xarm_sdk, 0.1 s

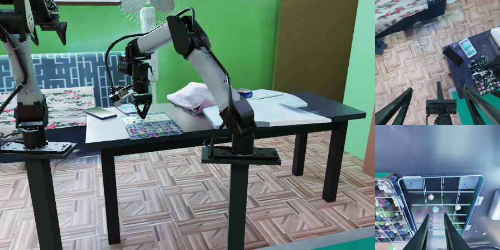R 286 40 28, 1 0 -100, 92 39 1, 25. L 273 355 296, 45 -2 -89, 1 -100 3, 92. Camera -906 -213 393, 95 7 -32, 7 -100 0
right.set_servo_cartesian([286.3, 39.7, 28.3, 179.4, 0.0, 112.8])
right.set_gripper_position(230)
left.set_servo_cartesian([273.0, 355.0, 295.5, 178.3, -26.6, 1.4])
left.set_gripper_position(850)

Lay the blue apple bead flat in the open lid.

right.set_servo_cartesian([272.8, 24.8, 98.9, 173.0, -3.2, 113.0])
right.set_gripper_position(243)
left.set_servo_cartesian([273.1, 355.1, 295.6, 178.3, -26.7, 1.4])
